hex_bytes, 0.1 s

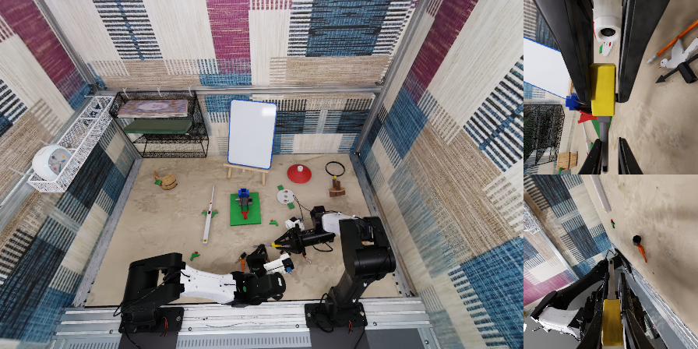R 53 805 321, -97 21 -14, 24 89 -38, 15. L -5 821 310, 15 36 92, 23 89 -39, 16. Camera 902, -1 78 62, 100 1 0

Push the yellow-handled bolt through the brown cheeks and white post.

800800800800800800FFF7B180B7737D47AD7CCD0D
